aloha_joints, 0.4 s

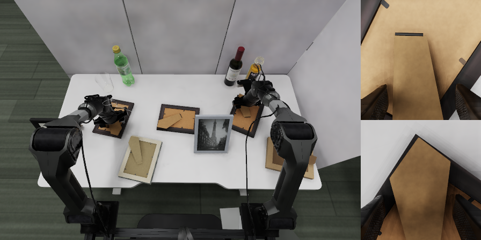R joints 2 131 -96 -2 47 -7, 495 -295 31, 25 3 -97, 18 -98 1, 67. L joints -1 114 -68 3 40 -22, 384 316 28, 11 3 -99, 36 -93 1, 66. Camera 3 -5 848, 44 2 -90, 3 -100 -1
[-0.020, 1.985, -1.187, 0.054, 0.698, -0.379, 0.67, 0.032, 2.292, -1.672, -0.039, 0.826, -0.125, 0.69]

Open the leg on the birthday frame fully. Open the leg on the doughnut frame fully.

[-0.018, 1.986, -1.175, 0.069, 0.695, -0.396, 0.62, 0.029, 2.307, -1.683, -0.038, 0.829, -0.127, 0.64]
